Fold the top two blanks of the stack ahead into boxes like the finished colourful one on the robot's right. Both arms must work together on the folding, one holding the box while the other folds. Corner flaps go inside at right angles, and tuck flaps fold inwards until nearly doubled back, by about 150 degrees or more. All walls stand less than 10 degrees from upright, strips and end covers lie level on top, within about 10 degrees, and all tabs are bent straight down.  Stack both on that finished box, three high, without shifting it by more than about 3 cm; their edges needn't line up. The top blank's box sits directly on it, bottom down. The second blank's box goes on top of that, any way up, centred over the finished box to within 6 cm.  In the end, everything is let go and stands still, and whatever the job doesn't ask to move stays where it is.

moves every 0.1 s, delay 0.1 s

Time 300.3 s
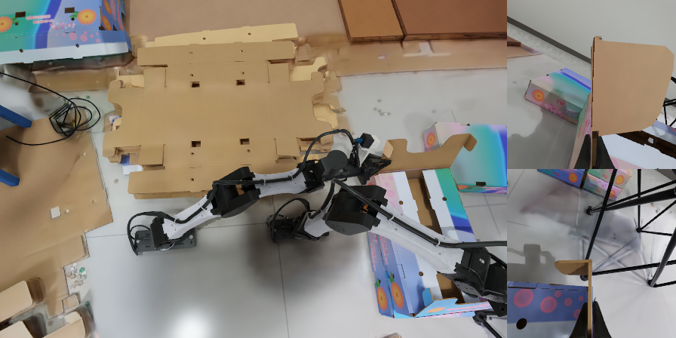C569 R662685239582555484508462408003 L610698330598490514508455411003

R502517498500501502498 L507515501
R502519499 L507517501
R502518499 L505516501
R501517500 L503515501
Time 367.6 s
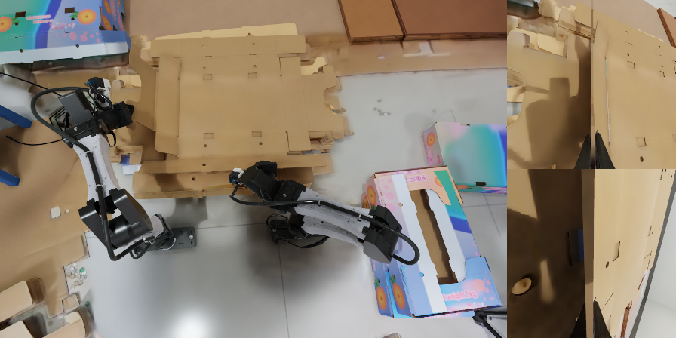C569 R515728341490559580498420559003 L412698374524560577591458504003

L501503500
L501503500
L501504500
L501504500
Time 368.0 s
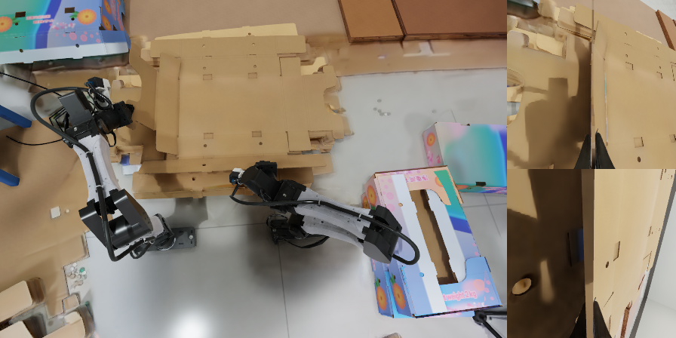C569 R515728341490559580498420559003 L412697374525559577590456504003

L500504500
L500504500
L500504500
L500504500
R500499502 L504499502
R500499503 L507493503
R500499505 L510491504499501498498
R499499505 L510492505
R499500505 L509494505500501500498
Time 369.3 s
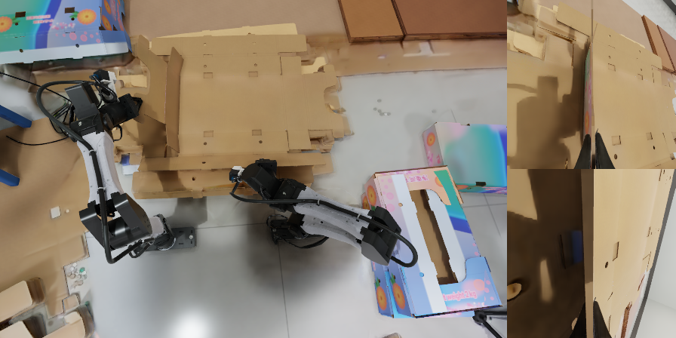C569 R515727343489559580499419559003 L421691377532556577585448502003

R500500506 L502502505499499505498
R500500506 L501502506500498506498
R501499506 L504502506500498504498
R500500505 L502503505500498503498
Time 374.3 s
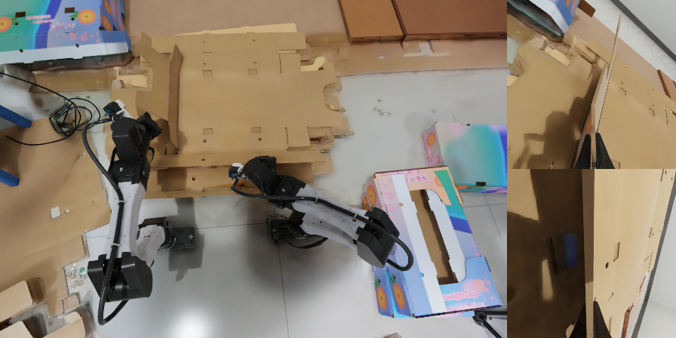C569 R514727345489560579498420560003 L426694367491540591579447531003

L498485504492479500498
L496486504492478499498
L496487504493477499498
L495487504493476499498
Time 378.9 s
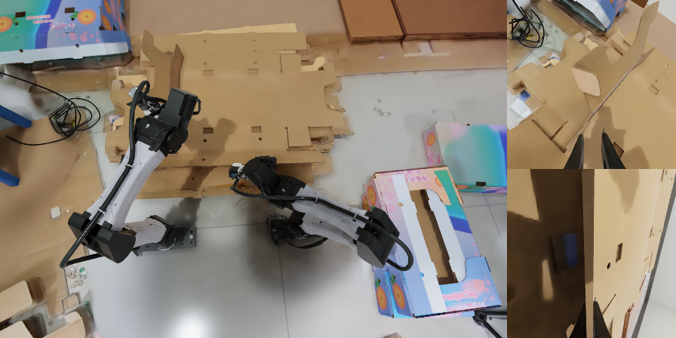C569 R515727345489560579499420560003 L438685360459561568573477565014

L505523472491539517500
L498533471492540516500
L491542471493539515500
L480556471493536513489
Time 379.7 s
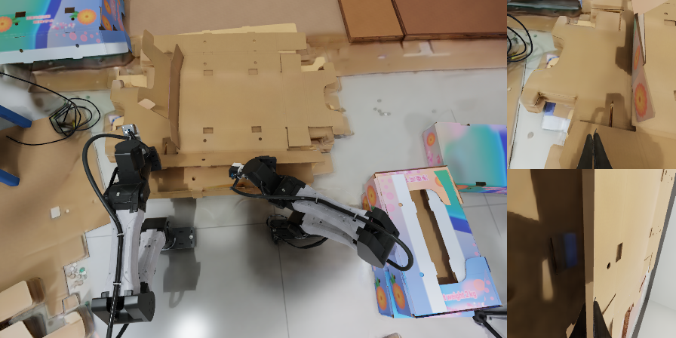C569 R515727345489560579499420560003 L424706343484561578598500520000

L516507500500513500500
L510507499500508499500
L508507498500506499500
L505505498500503499500
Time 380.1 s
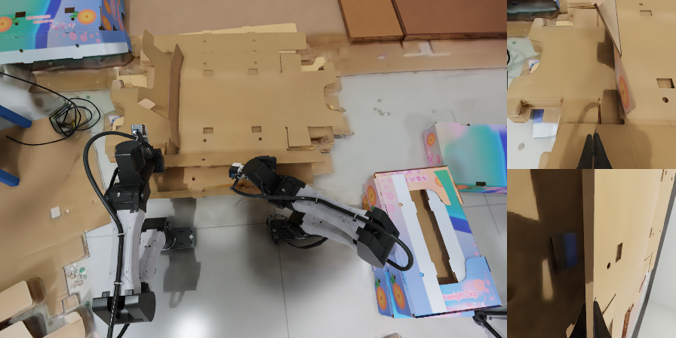C569 R515727345489560579499420560003 L428707343493561579600501508000

L503502499
hold
hold
hold
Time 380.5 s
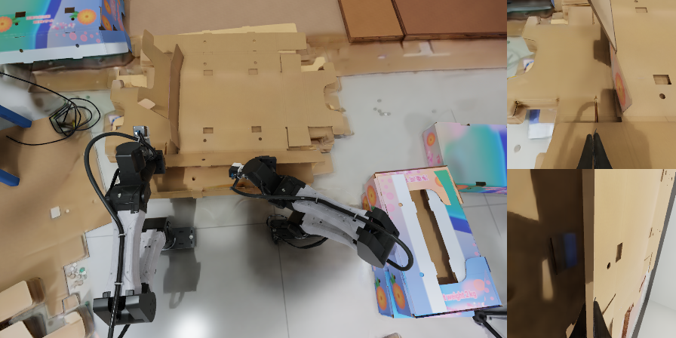C569 R515727345489560579499420560003 L429708343495562579600501505000

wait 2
L502509511
L504517522
L506526527
L505533528495498500500
L505532527495497500500
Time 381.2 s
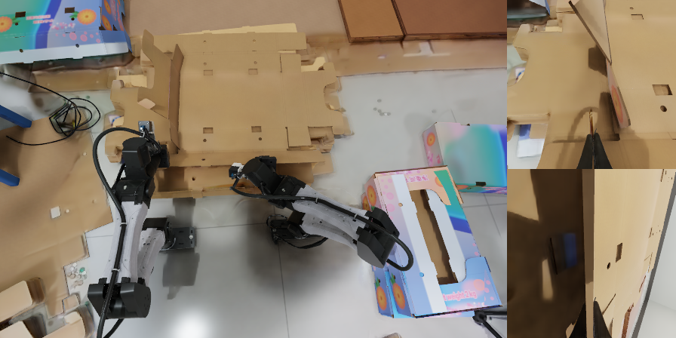C569 R515727345489560579499420560003 L431712351497558581600500503000

L505530527496497500500
L513521515497497500500
L522511503497497501500
L526502500499497501500
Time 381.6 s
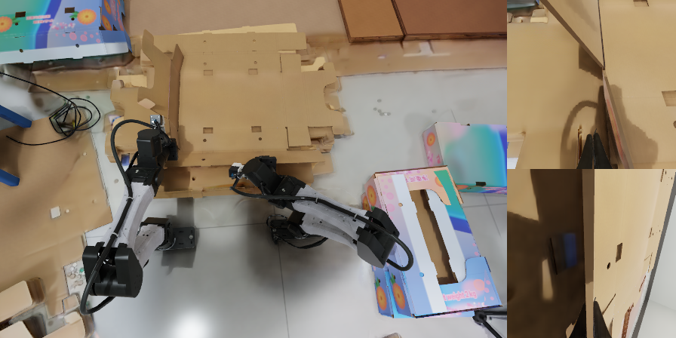C569 R515727345489560579499420560003 L436721359498561579600501502000

L524498504499495500500
L521496512500493500500
L521490520501493500500
L517484529503493500500
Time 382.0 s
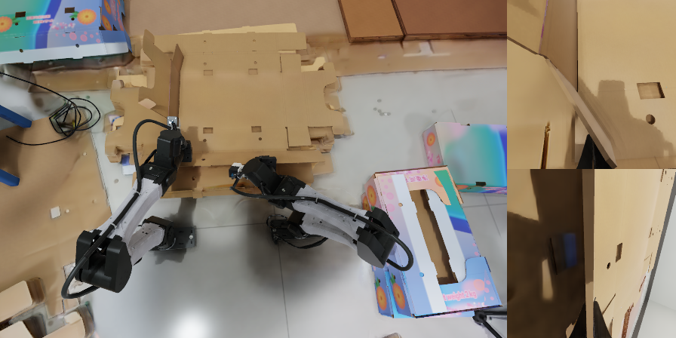C569 R515727345489560579499420560003 L447724360499565576600502500000

L514482534504494499500
L509483537504495499500
L506484538503496500500
L503486528503497500500
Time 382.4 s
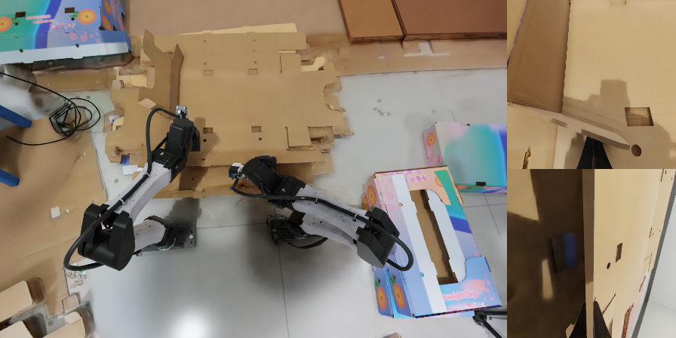C569 R515727345489560579499420560003 L452722369497564576600502503000

L501488517503498500500
L500478494503498500500
L501466477503498500500
L500453466505497499500
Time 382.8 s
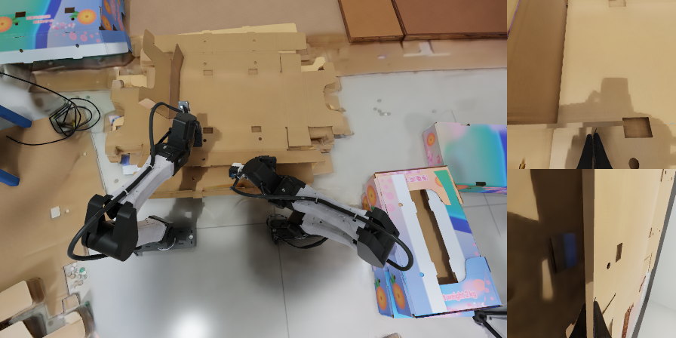C569 R515727345489560579499420560003 L452722369496566575600503503000

L502445465508497498500
L490456470506496498500
L478469475505495498500
L475478481504496498500
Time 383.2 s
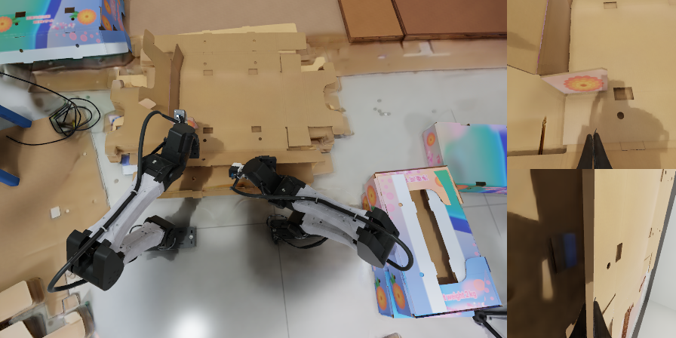C569 R515727345489560579499420560003 L452711355497566575600503502000

L472485479502497499500
L471493475
L475497476498501501500
L476497475497502501500
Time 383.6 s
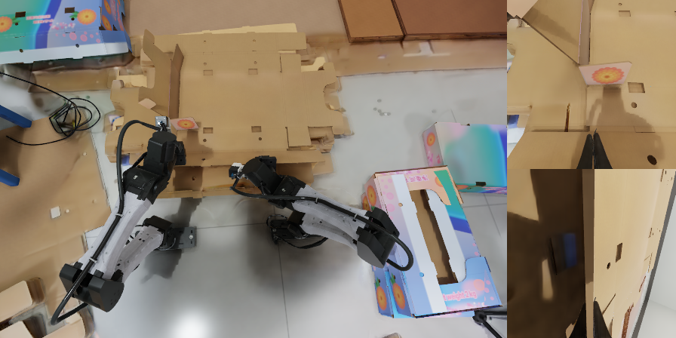C569 R515727345489560579499420560003 L442706348494563577600500507000

L475499473496503501500
L478498476497503501500
L480498475498504501500
L481500472498505500500
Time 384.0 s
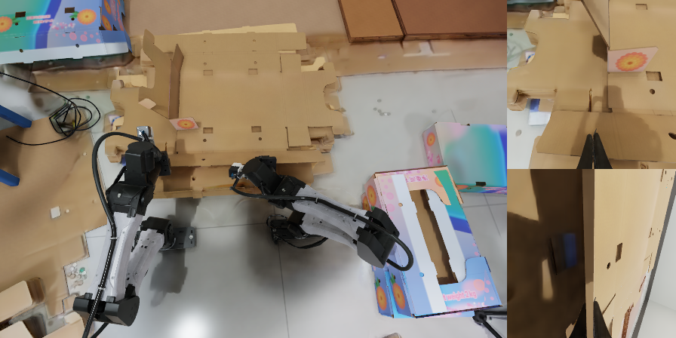C569 R515727345489560579499420560003 L432705338492565575599501510000

L484501476498506500500
L494511478500508500500
L502523479500510501500
L505526480499509501500
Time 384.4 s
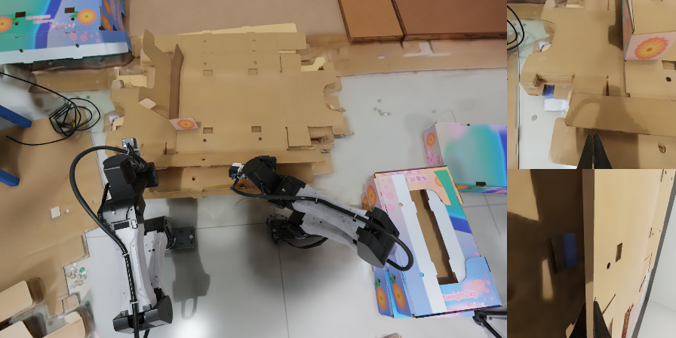C569 R515727345489560579499420560003 L425707329490566574599500513000

L504530494499508500500
L502533506500507500500
L502528508500505500500
L501524515500504500500
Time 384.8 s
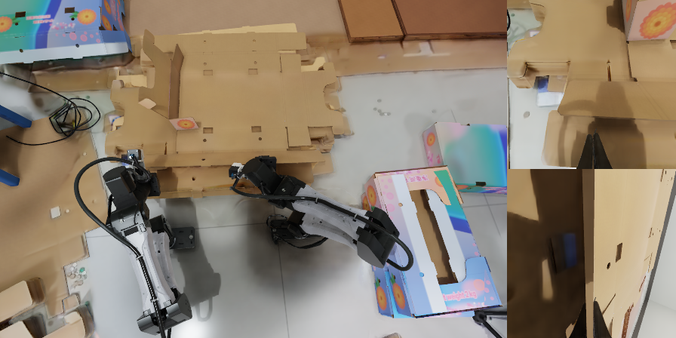C569 R515727345489560579499420560003 L424718328494567574600501508000

L498521524
L498524524497501499500
L498509523494499498500
L497488526495498498500
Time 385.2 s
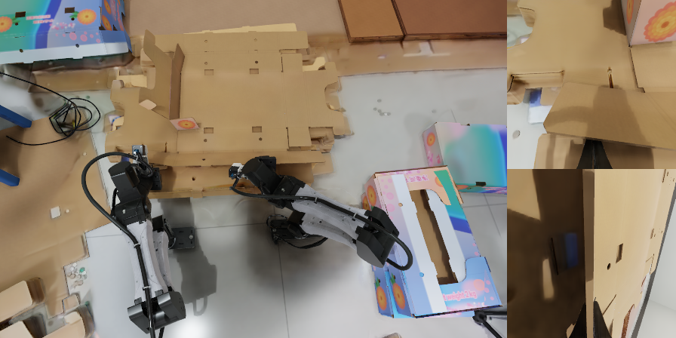C569 R515727345489560579498420560003 L424724336496565576600502504000

L502467530
L507452535503497501500
L518453531504496501500
L523458528503494501500
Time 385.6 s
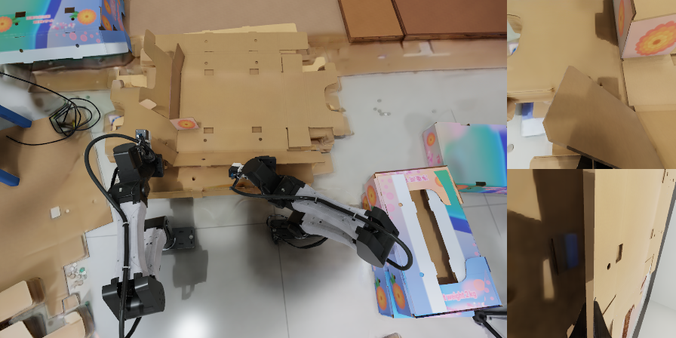C569 R515727345489560579499420561003 L428718345500569573600500500000

L527468521503493500500
L528475516502491500500
L519483511502491500500
L520485508503490500500
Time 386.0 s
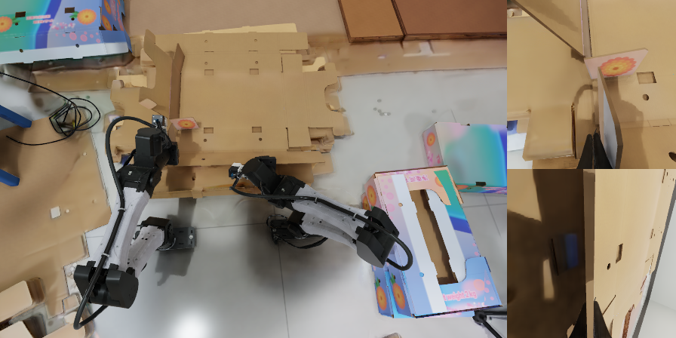C569 R514727345489560579499420561003 L440712351501569572600501497000

L525489505503491500500
L523490504503492500500
L520496500503492500500
L522500497503492500500
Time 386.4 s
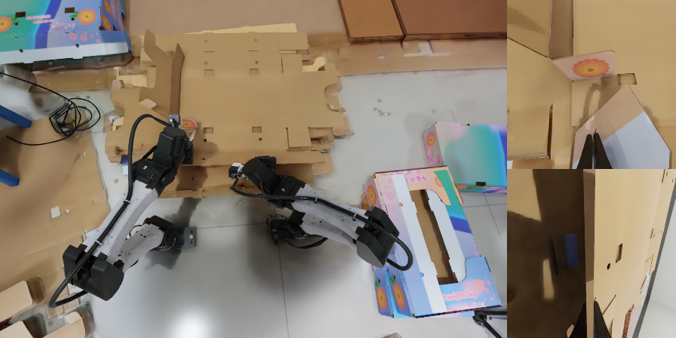C569 R514727345489560579499420561003 L451712351500569572600502499000

L519502496503493499500
L515509493503492500500
L511515490502492500500
L509520488501493501500
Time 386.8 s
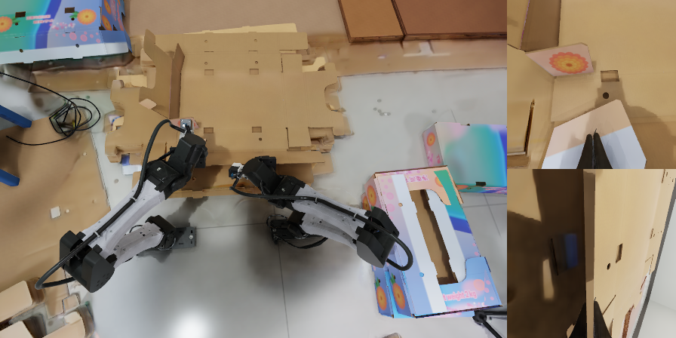C569 R514727345489560579499420560003 L459714348500568573600501500000

L503514493501493501500
L498505498502494501500
L496500502502495501500
L491486510502496501500
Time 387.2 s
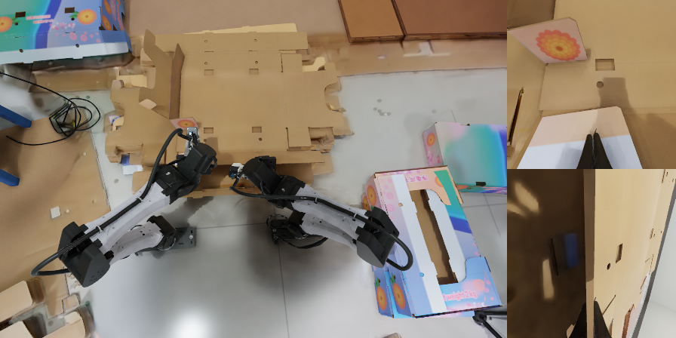C569 R515727345489560579498420560003 L462718345498568573600501502000

L487471518501497501500
L491471517
L498477513
L501490505
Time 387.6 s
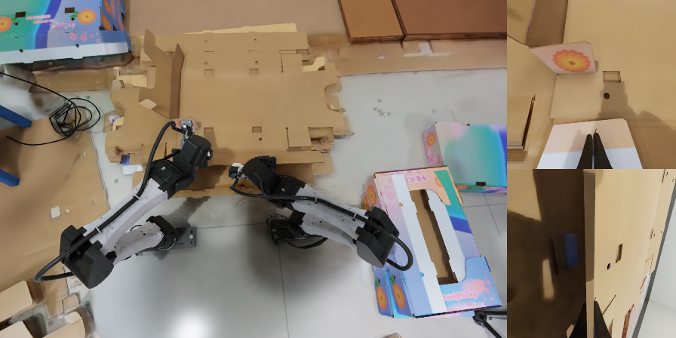C569 R515727345489560579498420560003 L459713349496567574600500506000

L500494504
L499493504
L499492504
L499493504
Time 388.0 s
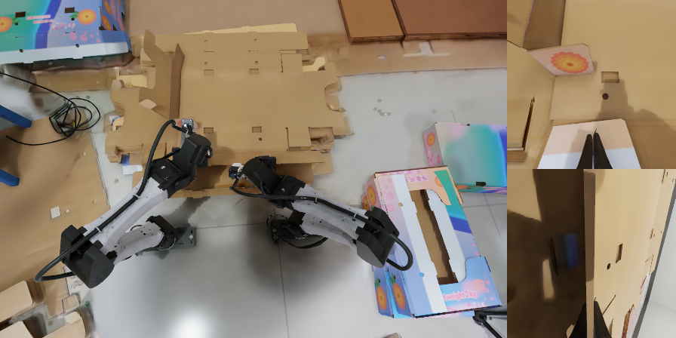C569 R515727345489560579498420560003 L459713349496568573600501504000

L500495503
L499498501
hold
hold
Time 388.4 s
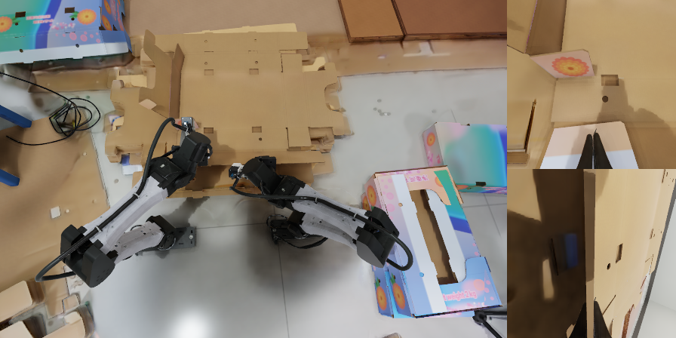C569 R515727345489560579498420560003 L459712350496568574600501504000

hold
R501500500
R501499500
R501499500500500500521
R500499500500500500521
R501499500500501500514
hold
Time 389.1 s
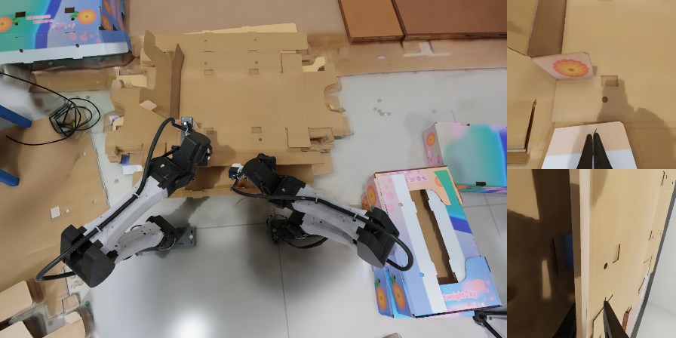C569 R514727345488560579497420560022 L459711350496568574600501504000

hold
hold
R503493490
R504486480
R503477476502502503500 L512495484501500501514
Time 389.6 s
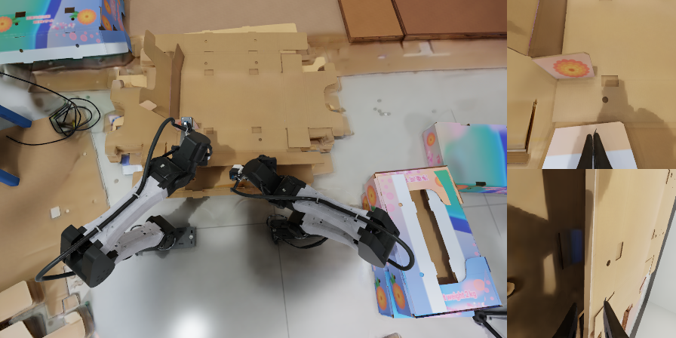C569 R515727342490562577494422562022 L459711350496568574600501505000

R502472477504503505500 L524491468501501501512
R520470488502508510500 L529489467504507504514
R537468498501512516500 L524489476508510507506
R540474503498515522500 L516494484509514511506
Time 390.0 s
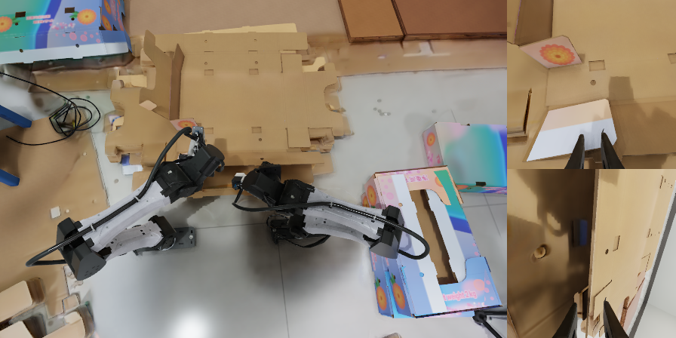C569 R520719335489562577497422562022 L466710340497568573600509496015

R530483501494513525500 L512497488509517515500
R520496498490510524493 L509501491509520518500
R514500495489507525493 L507508490508522522500
R509499494489506527494 L505512491507524524500
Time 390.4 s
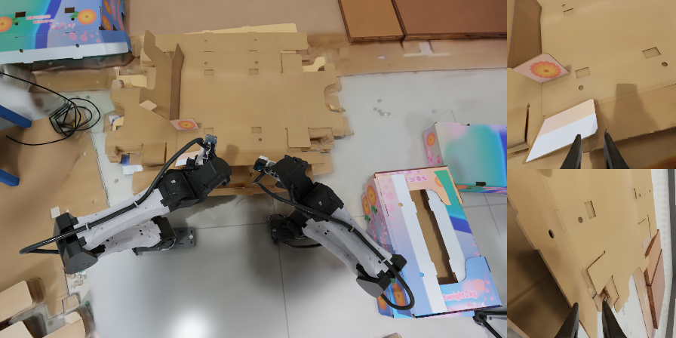C569 R534711337492561579534428560018 L472707337504561579596521480019

R506498494490504529500 L505512491507524525500
R503497495491503530500 L506512491506525525506
R499495495493501531500 L507513491506526526506
R495493498495499532495 L507514491506526526500
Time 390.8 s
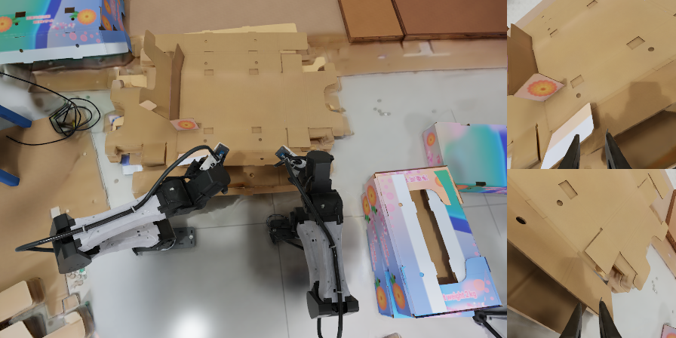C569 R545711336492566574566447554014 L475708336511555583583541462023

R496493501495499533495 L508516491506527526500
R498491503497500533500 L509517490505528526500
R501487505499501531500 L510518489505528526500
R504485507501503530500 L512518489505529525505
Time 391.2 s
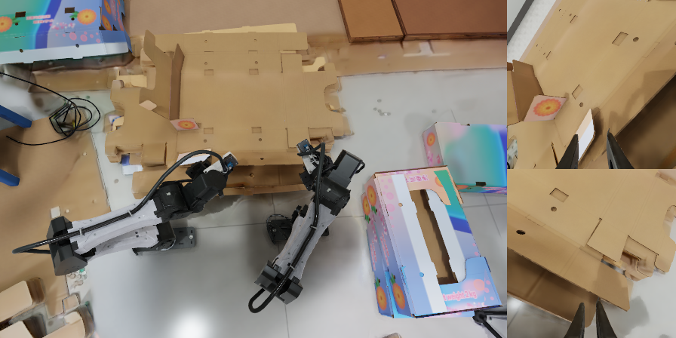C569 R550710334480570569586479546009 L476708335518552584561561449024

R508485508501505528500 L512519489504529525505
R512486508501508527491 L513520490504529525500
R515487507500509527491 L514521490504529525500
R509490506502506518500 L514529496504527523500
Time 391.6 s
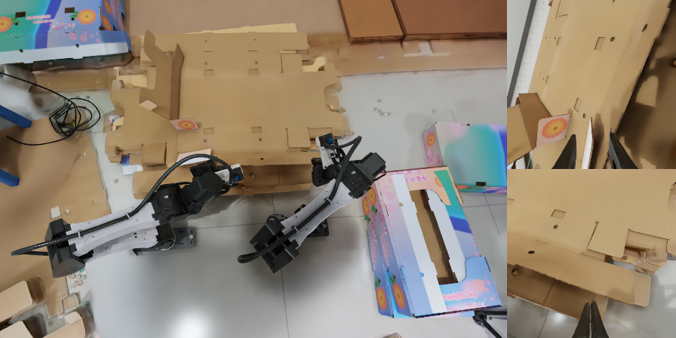C569 R554707335468566568593510534000 L480710333528551581532575442028

R504492506505501509500 L515536503503524520500
R498494504505499504500 L511533501501518516500
R497494504505499502500 L506528495498513513500
R497495503504499502500 L504520492498509507500
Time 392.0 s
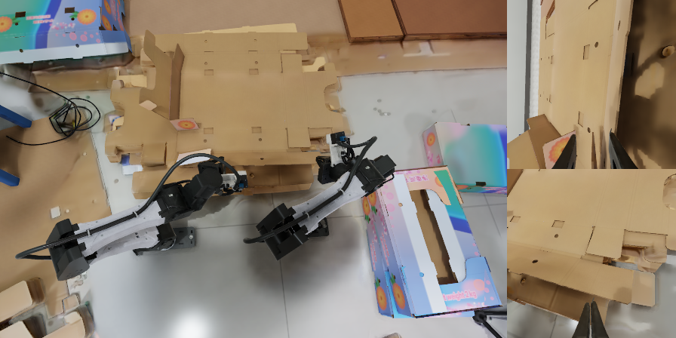C569 R557706336464563569593520531000 L484715336534552578508581443028

R497496502503499502500 L503515494497505503500
R497497502503499502500 L502515494497504502500
R498498501 L501515494497503502500
L501513495497503502500
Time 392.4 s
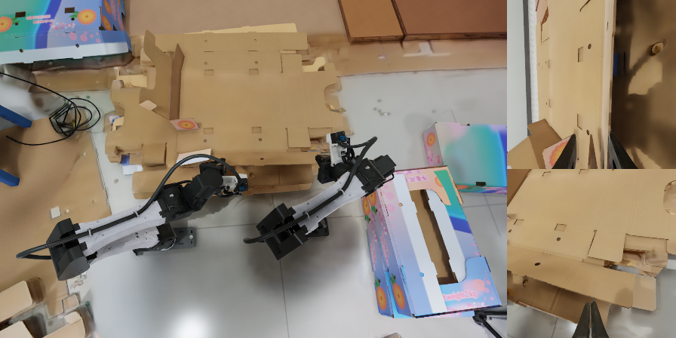C569 R556705336463561570593520532000 L484716335535553577503581442028

L501507497
L501504498
L500502499
hold
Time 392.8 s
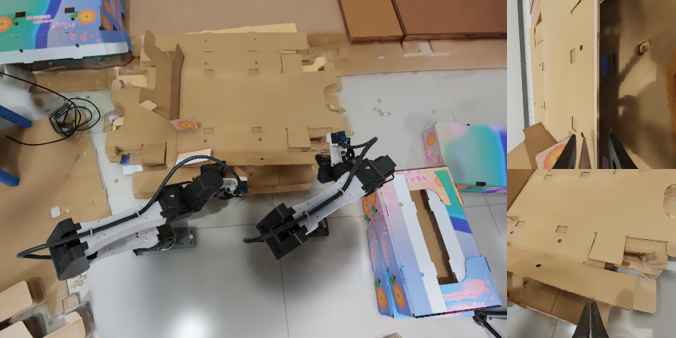C569 R556705337462560571593520532000 L484719334536555575501580440028

hold
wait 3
L503507508501500499500
L506514515
L507521518
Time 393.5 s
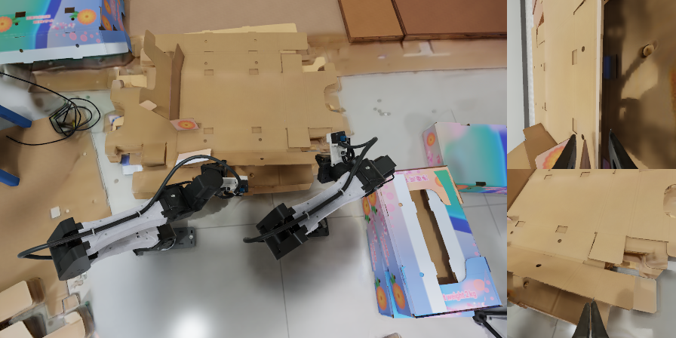C569 R556705337462560571593520532000 L485719336537553576503581441028

L507524517499502501500
R501514492 L509522516
R501527483500501499500 L508522515499503501500
R501524486 L506516510499503501500
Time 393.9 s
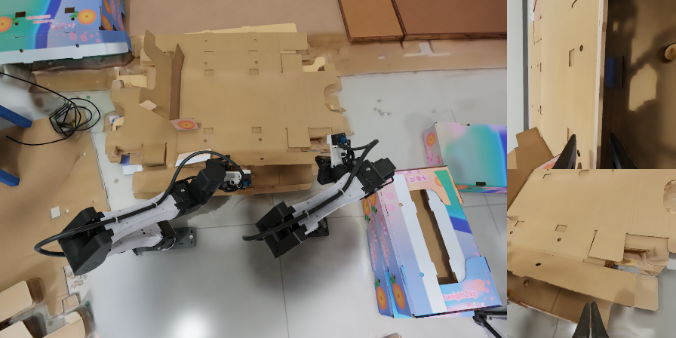C569 R556707335463560571593522530000 L488726343537552577505581442028

R501525487502497495500 L503510503499503501500
R501530485502497495500 L502503500
R500526487502497496500 L502500500
R501526503501496496500
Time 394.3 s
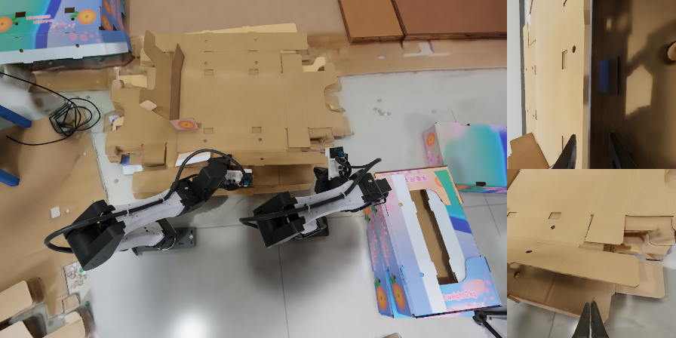C569 R557716330465559572594522527000 L489729344538553575503581441028

R502527518501496496500
R499520516
R495517519497503508500 L501500500500500500471
R499519527498503506500 L501500500500500500471
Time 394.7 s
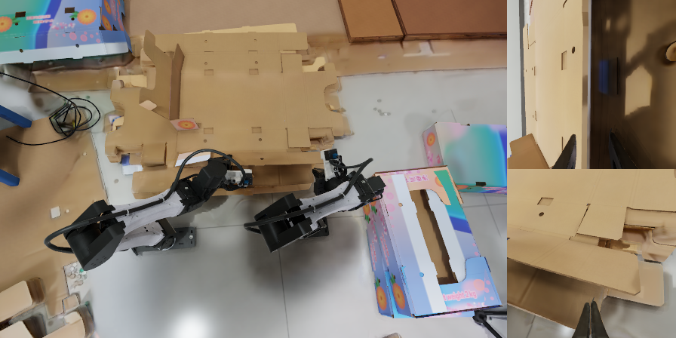C569 R558725334465560572593514533000 L489729344539554575502581441019

R497515522497504508500 L501499500500500500491
R494498519495505510500
R497482522495505508500
R501479521497504505500
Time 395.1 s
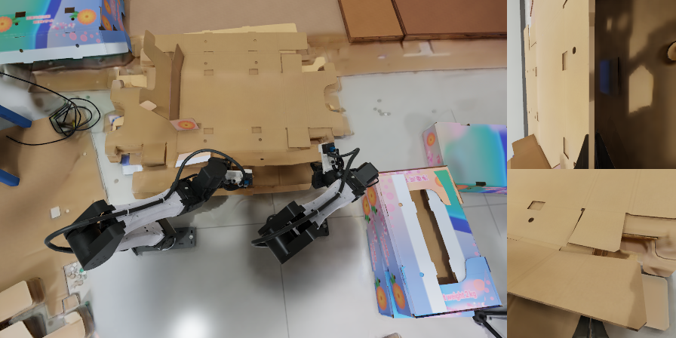C569 R557728341463559572593516534000 L489729345539553575501581442003

R500470523498505502500
R494467524498504501500
R494470521499504501500
R488471519499505501500
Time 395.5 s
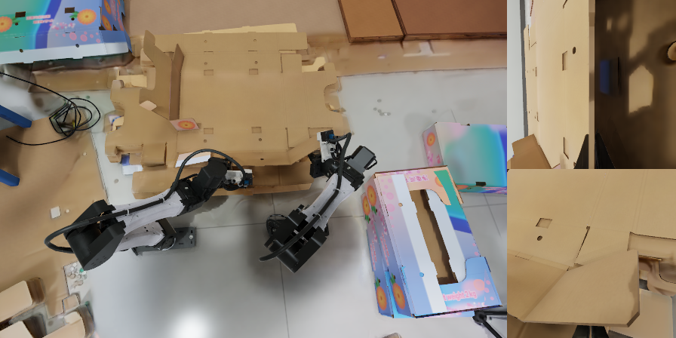C569 R554721347461560570592520534000 L489729345539553575501581442003

R481472519499505500500
R483475517500505500500
R480478514500507500500
R474482512499507500500
